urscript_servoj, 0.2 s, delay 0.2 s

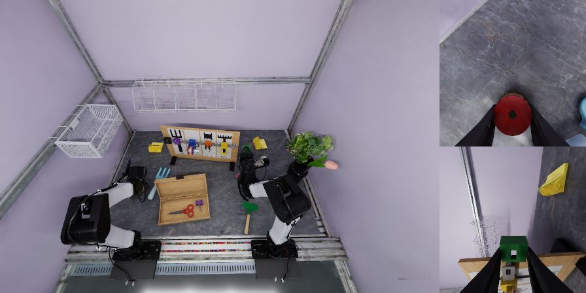R joints 23 99 35 60 30 91, 441 -211 166, 99 -13 -6, -7 -1 -100, 38. L joints 5 85 35 -16 -19 -36, 288 379 16, 35 35 -87, 70 -71 0, 47. Camera -120 -66 886, 63 0 -77, -1 -100 -1
servoj([0.4064, 1.7339, 0.6113, 1.0501, 0.5213, 1.5920]) # right
rq_move(151) # right
servoj([0.0864, 1.4850, 0.6046, -0.2713, -0.3295, -0.6283]) # left
rq_move(125) # left

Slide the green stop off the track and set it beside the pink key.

servoj([0.3782, 1.5277, 0.7144, 0.3573, 0.4205, 1.7517]) # right
rq_move(160) # right
rq_move(144) # left
